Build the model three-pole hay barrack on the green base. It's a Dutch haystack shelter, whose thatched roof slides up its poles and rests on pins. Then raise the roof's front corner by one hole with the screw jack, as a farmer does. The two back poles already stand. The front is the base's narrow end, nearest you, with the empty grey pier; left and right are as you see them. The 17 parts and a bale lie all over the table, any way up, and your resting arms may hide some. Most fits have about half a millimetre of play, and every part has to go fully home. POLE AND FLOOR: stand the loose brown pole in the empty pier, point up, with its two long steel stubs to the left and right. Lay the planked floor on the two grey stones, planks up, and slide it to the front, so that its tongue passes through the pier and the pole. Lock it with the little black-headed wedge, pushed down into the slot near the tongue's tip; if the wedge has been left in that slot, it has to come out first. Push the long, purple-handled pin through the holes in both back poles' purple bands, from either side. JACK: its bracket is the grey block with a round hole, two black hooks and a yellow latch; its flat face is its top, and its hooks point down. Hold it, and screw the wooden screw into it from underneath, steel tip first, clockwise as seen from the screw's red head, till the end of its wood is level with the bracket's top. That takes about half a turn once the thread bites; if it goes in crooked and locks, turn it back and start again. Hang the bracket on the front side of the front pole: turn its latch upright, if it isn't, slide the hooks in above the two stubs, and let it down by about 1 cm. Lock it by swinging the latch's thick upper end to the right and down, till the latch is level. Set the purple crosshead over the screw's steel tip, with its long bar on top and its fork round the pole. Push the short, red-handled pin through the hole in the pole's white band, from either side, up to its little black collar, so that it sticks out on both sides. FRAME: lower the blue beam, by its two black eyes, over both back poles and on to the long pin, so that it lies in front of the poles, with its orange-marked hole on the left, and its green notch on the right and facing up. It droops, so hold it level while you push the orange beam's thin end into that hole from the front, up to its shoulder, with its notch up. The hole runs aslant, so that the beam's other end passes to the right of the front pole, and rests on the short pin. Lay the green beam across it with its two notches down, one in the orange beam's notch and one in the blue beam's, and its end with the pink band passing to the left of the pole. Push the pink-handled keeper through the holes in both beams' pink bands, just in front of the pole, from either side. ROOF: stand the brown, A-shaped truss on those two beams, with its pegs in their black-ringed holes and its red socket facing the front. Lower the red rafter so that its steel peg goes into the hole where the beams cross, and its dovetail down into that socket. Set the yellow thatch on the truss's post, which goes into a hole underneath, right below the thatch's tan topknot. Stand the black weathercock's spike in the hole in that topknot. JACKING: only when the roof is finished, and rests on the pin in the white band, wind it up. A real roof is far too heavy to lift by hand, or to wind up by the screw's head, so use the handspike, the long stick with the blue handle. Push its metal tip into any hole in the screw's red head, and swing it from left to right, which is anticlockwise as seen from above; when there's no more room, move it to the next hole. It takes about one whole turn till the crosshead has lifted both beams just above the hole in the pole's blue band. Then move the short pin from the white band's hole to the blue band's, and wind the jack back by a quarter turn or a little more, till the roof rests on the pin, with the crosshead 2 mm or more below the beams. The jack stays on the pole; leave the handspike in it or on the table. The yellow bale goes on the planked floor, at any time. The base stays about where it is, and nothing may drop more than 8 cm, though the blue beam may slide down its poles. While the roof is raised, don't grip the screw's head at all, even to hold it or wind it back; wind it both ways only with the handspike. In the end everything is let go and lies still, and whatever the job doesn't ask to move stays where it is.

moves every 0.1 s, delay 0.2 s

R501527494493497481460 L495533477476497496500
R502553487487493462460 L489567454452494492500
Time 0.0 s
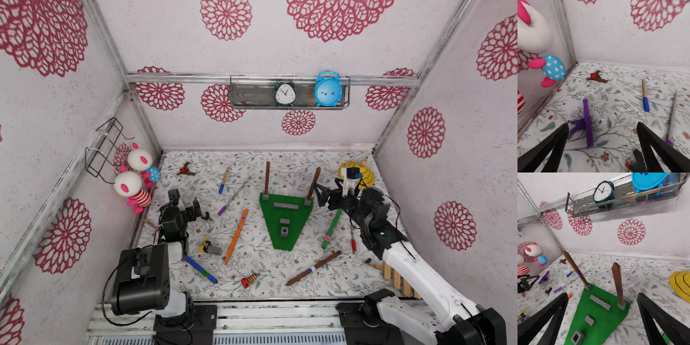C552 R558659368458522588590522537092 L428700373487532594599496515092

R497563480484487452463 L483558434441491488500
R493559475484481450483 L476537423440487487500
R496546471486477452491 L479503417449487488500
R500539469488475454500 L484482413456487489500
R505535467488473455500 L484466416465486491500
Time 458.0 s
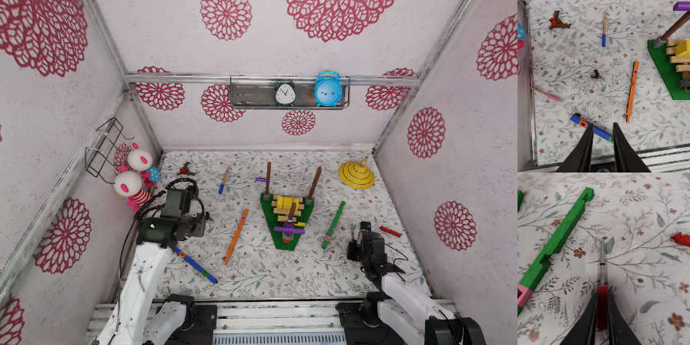C552 R599726339512574566599499484014 L451676338506586551599500487027

R486476494495481496500 L547490508498539497500
R475462504500469492500 L567481515500551496500
R467454515506460489500 L575472520504555494500
R462466513507454486500 L578470518507555492500
R459475509508451484500 L579471514507555491500
R457477506511449483500 L581474508508555490500
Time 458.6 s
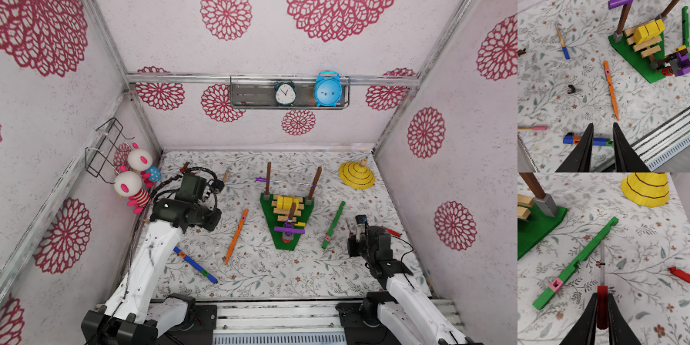C552 R593713342498570572599491512014 L470674345530587539583496445027

R455474506514448483500 L583475504509555488500
R455468506519448483500 L582479499509552486500
R455464506523448484500 L581481497509550485500
R456462503527450484500 L573485495508543486500
R456461501529451485500 L565487494507536487500
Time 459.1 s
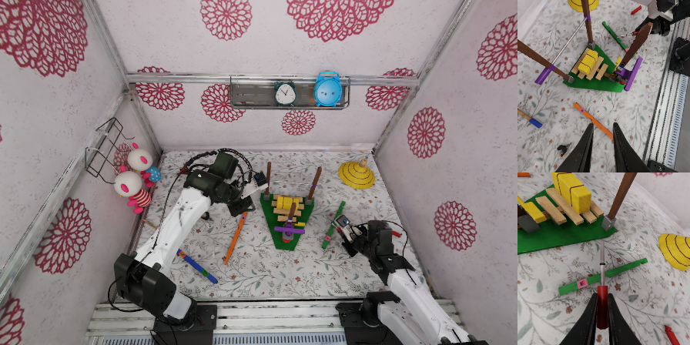C552 R580707344469564570572468561014 L501668351558580515531495405027

R462460504530458486500 L547489492506527489500
R469458508530465487500 L534489492504520490500
R472464508525475491500 L522490494503513493500
R471469506520483494500 L518491496502509494500
R469479501513489498500 L513492497501506496500
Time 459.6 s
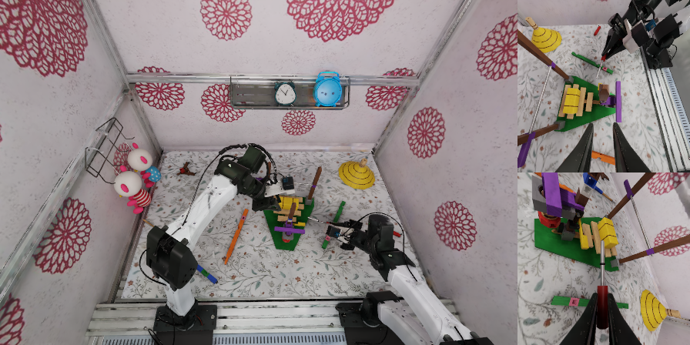C552 R569697346445551566528437572014 L522667350568573496494500400027

R471484500508493500500 L509493497500505496500
R478490499505496500500 L507493498500504496500
R483496498502498501500 L505493497499503497500
R491497500 L505494498499503497500
R496498501 L505494498499503497500
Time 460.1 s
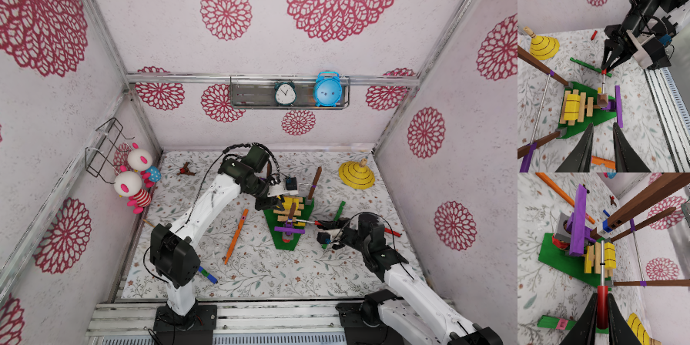C552 R557693344436546562512427567014 L525666350569572494489502401027

L504495498500502497500
L503497498
L502498499
hold
hold
